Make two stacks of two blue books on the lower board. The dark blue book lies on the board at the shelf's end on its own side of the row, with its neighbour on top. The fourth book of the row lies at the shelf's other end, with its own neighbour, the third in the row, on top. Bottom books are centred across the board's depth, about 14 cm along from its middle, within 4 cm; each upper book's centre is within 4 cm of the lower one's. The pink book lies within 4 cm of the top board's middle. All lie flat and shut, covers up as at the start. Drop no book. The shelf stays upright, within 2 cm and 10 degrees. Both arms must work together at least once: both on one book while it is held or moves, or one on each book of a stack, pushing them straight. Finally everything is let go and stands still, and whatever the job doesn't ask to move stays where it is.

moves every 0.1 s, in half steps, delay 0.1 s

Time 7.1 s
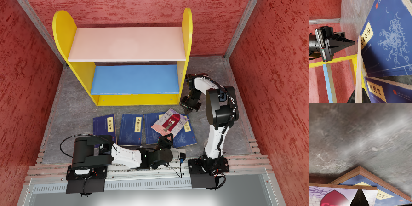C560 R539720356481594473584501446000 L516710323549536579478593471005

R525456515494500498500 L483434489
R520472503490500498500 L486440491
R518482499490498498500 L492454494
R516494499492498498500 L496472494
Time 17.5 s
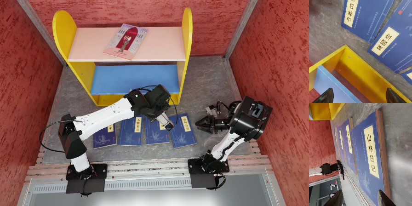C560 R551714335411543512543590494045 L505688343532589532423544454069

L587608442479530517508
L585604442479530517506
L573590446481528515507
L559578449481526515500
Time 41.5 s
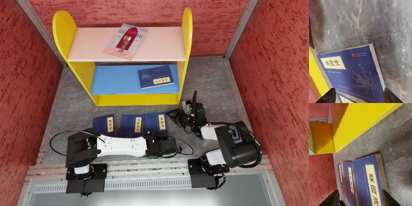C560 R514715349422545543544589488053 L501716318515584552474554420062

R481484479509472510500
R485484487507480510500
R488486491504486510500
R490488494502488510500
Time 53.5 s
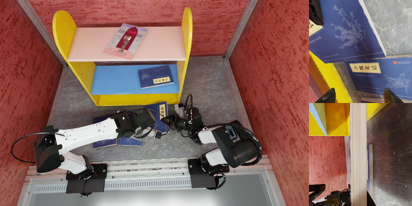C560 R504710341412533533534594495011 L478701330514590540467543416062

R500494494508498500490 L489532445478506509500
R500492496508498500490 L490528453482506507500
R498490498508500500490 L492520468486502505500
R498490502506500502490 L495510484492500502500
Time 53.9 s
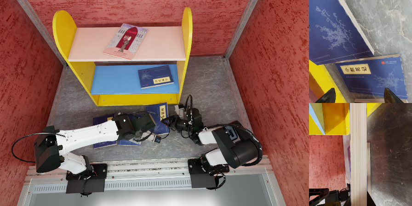C560 R504710340412534533535594496011 L477704324512593534464536414062

R498494502 L500504494
hold
hold
hold
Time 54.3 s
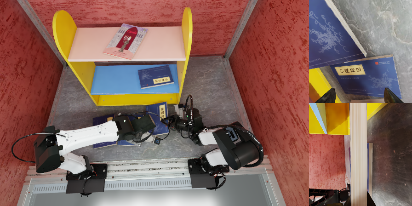C560 R504709340412533534534594498011 L476704323512594531464533413062

hold
hold
R500504500
hold
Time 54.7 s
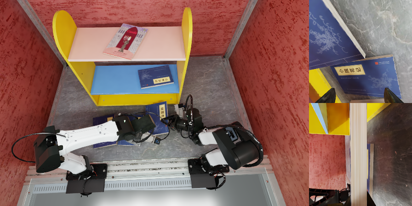C560 R504709340412532534534594499011 L476705323512594531464533413062

hold
hold
hold
R522528507480524491490 L494500498
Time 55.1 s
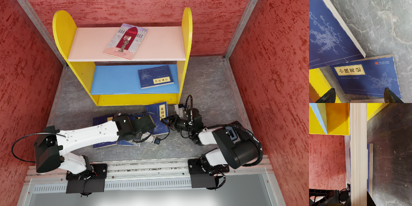C560 R504709340412532534534594498011 L476705323512594531464533413062

R543556514461550482490 L486500491
R570576501452568468490 L471498481
R589586488452574456490 L463490476
R582526494480576463490 L450486465
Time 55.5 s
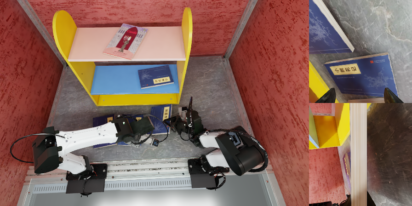C560 R508714340422543545538590480011 L473706320511595530462532413062

R574476504503576470490 L438488459
R550422502519570485490 L430492454
R528380507528562497490 L428494456
R504362502524552501490 L438496463
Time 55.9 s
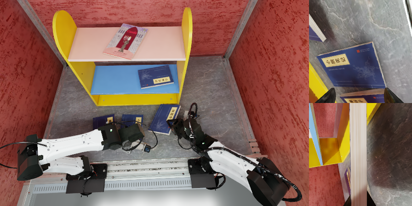C560 R511703336440542568536590476011 L464704313514594532463535414062

R486346501522544507490 L444498467
R472338505516540509490 L457500480498496504500
R461336510513540511490 L469500488498494504500
R460348542509548510490 L474502495494486498500
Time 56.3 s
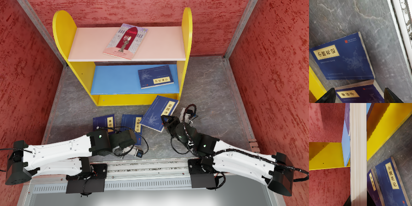C560 R502680334443531576528594482011 L458704309514594532463535414062

R461360568509554512490 L474504499490478492500
R483406601506564508490 L464506500483464479500
R500440620504572502490 L462504504478452469500
R520470629502576496490 L462502504474442461500
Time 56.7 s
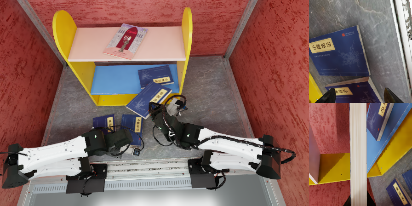C560 R489662346463528589518596478011 L452705309516594529479532408062

R526488627502576492490 L468502502472440457500
R518484625504566496490 L470502505468438452500
R508474629506558500490 L472502505468438450500
R504482628506544502490 L474502507469440448500
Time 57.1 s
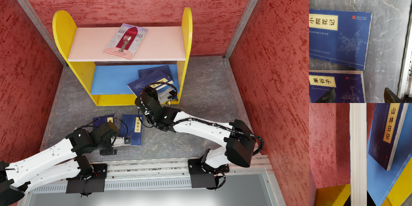C560 R487664364489529595513595472011 L444706311525593526513524404062

R504498626504534500490 L478500505469442448500
R527532601494526494490 L480500509471444446500
R540556582487522487490 L480500509471446446500
R546550550483514489490 L479498511473448445500
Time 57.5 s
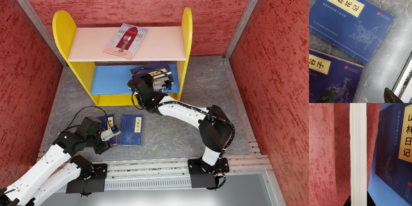C560 R487668384505530595509595469011 L436708314537589527551505414062

R541538530483510489490 L479494511473450443500
R531520518486506493490 L475494511471456442500
R523508515490506496490 L474494509467462440500
R519508513492506494490 L472498509463470438495
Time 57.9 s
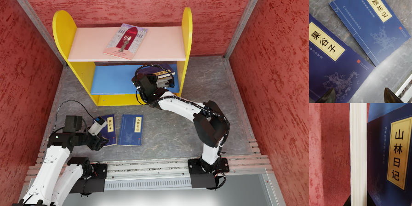C560 R492676390510537592510592462011 L427709318546583530577479440062

R520512509494506492490 L471494513463476434495
R516508505494504492509 L467486520467480434493
R516502501496504492500 L460478532471478436495
R514500501496504492514 L454480534473476439494
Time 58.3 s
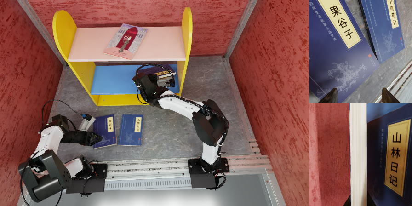C560 R492678391511539591510591460011 L417715320566573518574439473054

R514498501494504492507 L452484530469472438500
R516504501492504492512 L455486526469472440495
R516512499489504489507 L459486520467472442500
R514524497487504489509 L473480515474476453500
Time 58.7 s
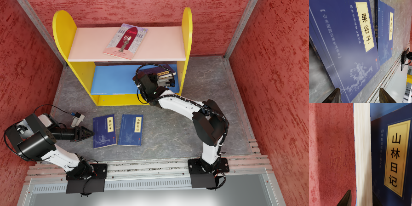C560 R493678391511540591510591459025 L408718324579559517561421494049

R512538493485504489500 L484476509480480461500
R513542489484502491500 L500470504487486469500
R513540489484502491500 L506468502491490476500
R515530477488500491500 L510468502495492480500
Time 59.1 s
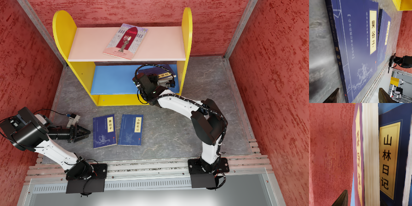C560 R493681391512543589511589455031 L404720325584552517552415505048

R518528465490496492500 L508468502497492482500
R521524437490490492500 L508470502497492482500
R524508415494484494500 L508470502497492482500
R521492401496480494500 L508474502497494484500
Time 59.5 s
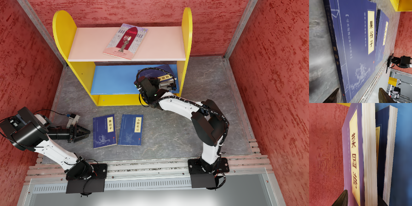C560 R495685387511546588513587453031 L404719325585550518550413506048

R517490403496478494500 L508480498497496486500
R514482429498482496500 L508486496496498490500
R513484449498486494500 L504490496496500494500
R511492471496492492500 L502496498
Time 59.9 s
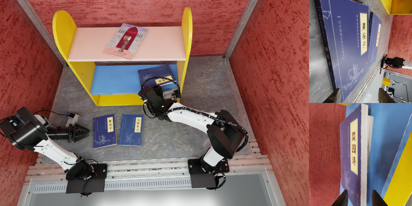C560 R497682374502546589517588455031 L405716326587545520544411508048

R509504480496496490500
R509510484495496490500
R511512485495496490500
R511512487495498490500
R511510487495498490500
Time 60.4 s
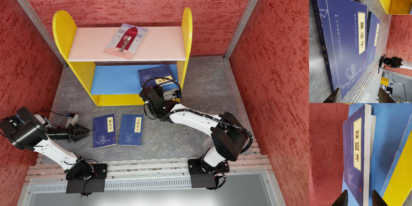C560 R497681372500545589517588455031 L405715326588544520543410508048

R511506489496498492500
R508504490496498494500
R508504494
R502502496
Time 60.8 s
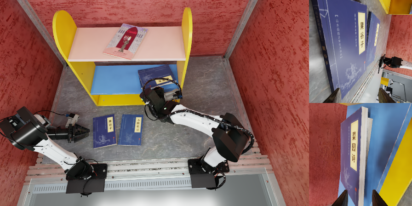C560 R498682371501546589520587454031 L405715326588544519543410508048

R500504498
hold
hold
hold
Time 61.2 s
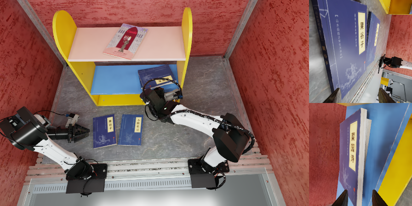C560 R499682370501547588521586454031 L405715326588544519543410508048

R492504498498496498500
R484508493496492498500 L496500500
R463518482490482494500 L496502500
R443528471483472489500 L494502500
R422540460477460485507
R406546457473452483507
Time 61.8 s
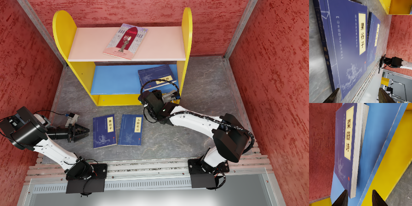C560 R494685367494552585528583452033 L405716326588544519543410508048

R394550455469448482507
R392550453469446482500
R390550451467446482505
R392552449467444482500
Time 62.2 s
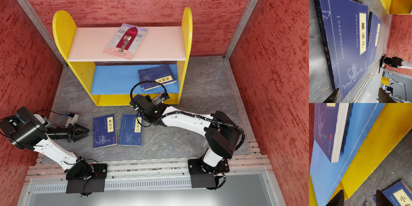C560 R478693358477566571550571450042 L404716326588544519544410508048

R391554447467444482505
R393556443467444482500
R393558439467442482505
R393558437467442480500
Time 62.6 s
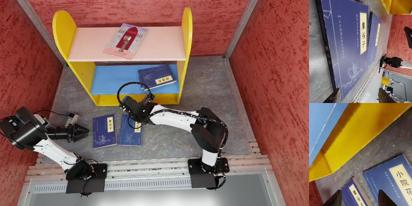C560 R464699352467577554567559455047 L404716326588544519544410508048

R395558437467442480505
R397558435465444480500
R403560431465444480505
R409562429465444480500
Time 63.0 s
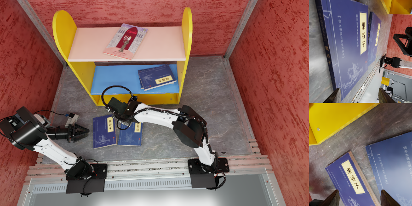C560 R446706343462587532582547468053 L404716326588544519544410508048

R425558434469450480500
R441554441471458483500
R470540456479470485500
R487530469485480487500
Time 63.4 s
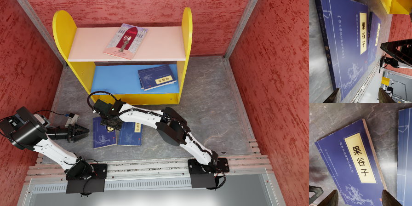C560 R432713335463593509591538485056 L404716326588544519544410508048

R501520482490490492500
R500516490492494494500
R498516494494498496500
R496514496
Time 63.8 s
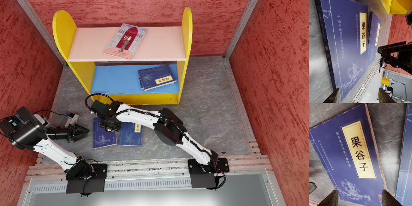C560 R433714333466594505593534488056 L404716326588544519544410508048

R494516498
R494516500
R496514500
R498510500
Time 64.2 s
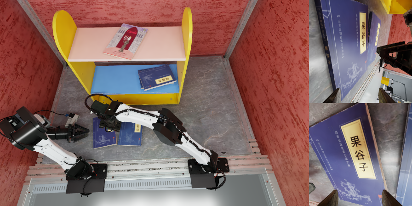C560 R432715333467594504593534488056 L404716326588544519544410508048

hold
hold
hold
hold
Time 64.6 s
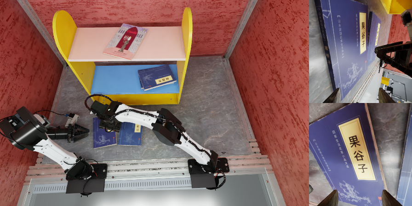C560 R432716333467594503594533488056 L404716326588544519544410508048

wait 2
R504504502 L504500504
R508510504 L506502506
R512522505 L507510510
R516534505 L509516514
R512538505 L507528514
R504530506 L505538514
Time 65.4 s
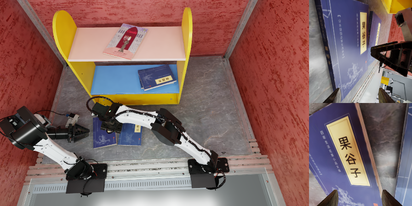C560 R434721332469595502594531487056 L405716326588544518543410509048

R498520510504498506500 L503542512
R498518508504498506500 L504540510
R500514508 L506532508
R502512506 L506524508
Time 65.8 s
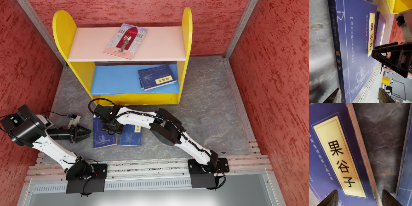C560 R433725332468595503594532488056 L405722326588544518543410509048

R500508506 L506516508
R498510504 L506510508
R490510502 L508506506
R482510501 L508506506
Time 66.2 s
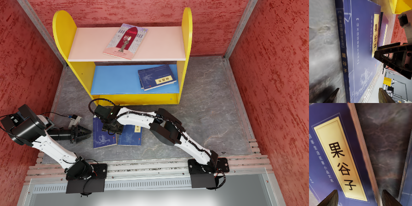C560 R433725332467594503594533488056 L404723327588545518544411508048

R476508499 L506504506
R478508499 L502504504
R484508493 L502502502
R485508489498500500500
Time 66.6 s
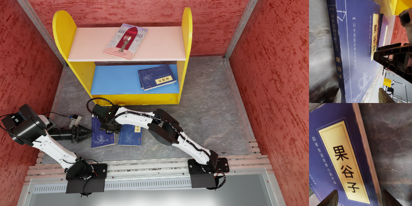C560 R429725333466594503593534489056 L405724327587544519544410508048

R477506485498500506500 L506498496498500498500
R467502480497498512500 L512498495496500496500
R465502480497496512500 L514496495496500494500
R463502480499496514500 L516496493496500494500
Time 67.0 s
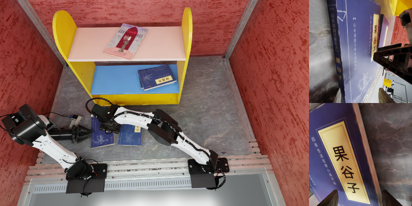C560 R429725334467594503594533488056 L405724327587545520544410509048

R463498482499496514500 L514496493496502494500
R463494482499496514500 L514496495496502494500
R461478482499496516500 L512494495496502494500
R459462482499496516500 L514494493496502494500
R457440484501496518500 L516486493496500492500
R453418486501496520500 L516478495495500490500
R449410487503496524500 L514468497495498490500
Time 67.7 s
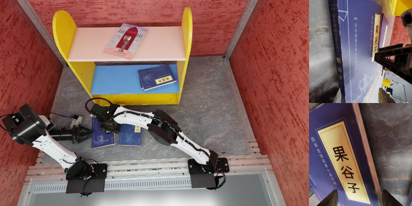C560 R430724333469595502594531488056 L406724327588544519543410509048

R447410487503496526500 L514460499495496488500
R449430485503496526500 L514458499493496488500
R451440486501496524500 L514458499493496486500
R451450486501496524500 L514460499493496486500
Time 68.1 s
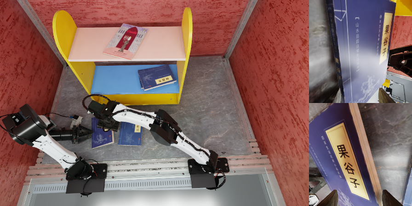C560 R429717334469595503594532488057 L406724327588543519542410510048

R451452486501496524500 L514462499495496488500
R453462486501496524500 L512462499495496488500
R453464486501496524500 L512462501495496488500
R453464484501496524500 L512464499495496488500
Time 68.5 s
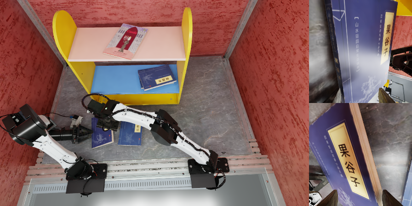C560 R429715334468595503594532488057 L407723327588543519542410510048

R451464486501496524500 L512468499495496488500
R449464485503496524500 L512472501495496488500
R449462485503496524500 L512474501495496488500
R449462487503496526500 L512474501495496488500
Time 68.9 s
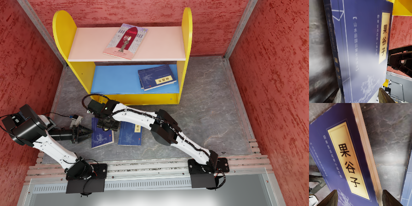C560 R430715333469595503594531488057 L407722327588543519542410510048

R447462487503496526500 L510474500495496490500
R447462485503496526500 L510476498495496490500
R447460487503496526500 L510476500495496490500
R449460485503496526500 L512476501495496490500
R457456486503496526500 L520476501495498490500
R463454486503498526500 L526476503495498490500
R477452487503500526500 L538478506495498490500
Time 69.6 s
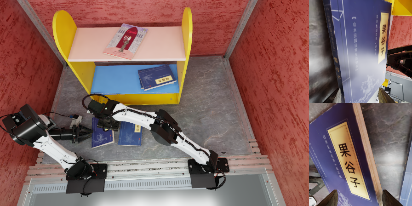C560 R431716333471596503595529488057 L408722327588543519542410510048

R481440489504502532500 L546480508496498490500
R482426495506502536500 L550486510496498492500
R478416501508504540500 L547492514498498494500
R474416509510506543500 L545496516
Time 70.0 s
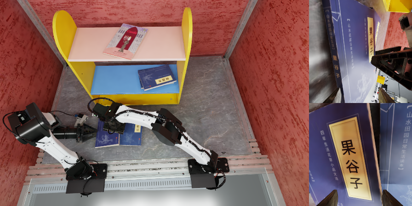C560 R440719330477597501596523486057 L416719327591540515538408511048

R473420511510506545500 L543498520502498496500
R474424509510506545500 L543498520
R474428509510506543500 L543498522504498498500
R473430511512506543500 L543496524506496498500
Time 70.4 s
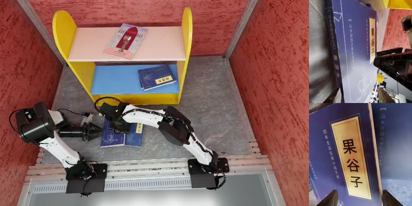C560 R447718330476597502596524482057 L423719328591539513538408511048

R473432513512506543500 L541494528506496496500
R475436513512506543500 L541492530506496494500
R475440515512506543500 L543492530506496494500
R475456515512506541500 L541492530508496494500
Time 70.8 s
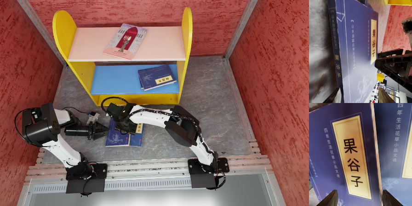C560 R455718330476597503595524479057 L430719329592539510538408510048

R473470515512506541500 L540490532508496494500
R483488515510504535500 L528494533508494494500
R495498514511504529500 L518498533510494496500
R501488514509504522500 L496506534514494503500
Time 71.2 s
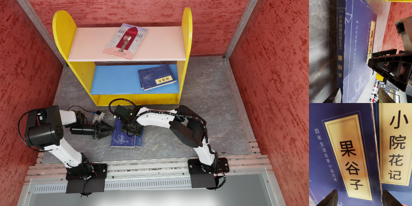C560 R461722329474596504594526477057 L437719329592538508537408510048

R516480509507504514500 L478516533517496511500
R536484502506504508460 L463520528519496515500
R552488497504504504460 L453520522517498515500
R546488496504502504462 L457520520517498515500
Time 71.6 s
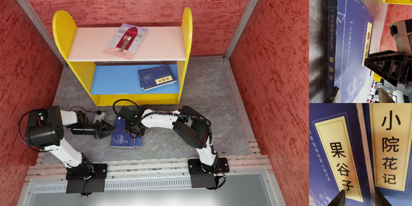C560 R465722328469595506592531476017 L436719331593536511535407511048

R538492498504502504482 L467520516515502515500
R524494501 L477520511513504515500
R520498501 L479520513511504515500
R508488504504500504500 L479520515511504517500
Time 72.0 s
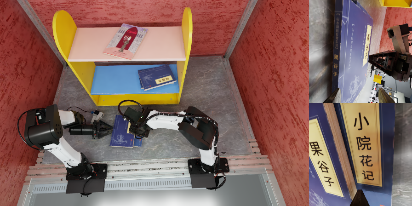C560 R468723327470595506592531476000 L435719331593536512535407510048

R504486504504500506500 L479522517511502517500
R506486504504500504500 L481518515511502515500
R506486504504500504500 L485516511507502510500
R506488504 L492510508506502506500
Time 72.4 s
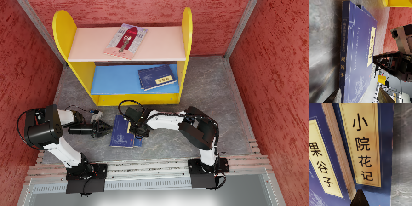C560 R469723328469595506592532476000 L433720332591540512540408507048

R504492502 L496504506
L500500502
hold
hold
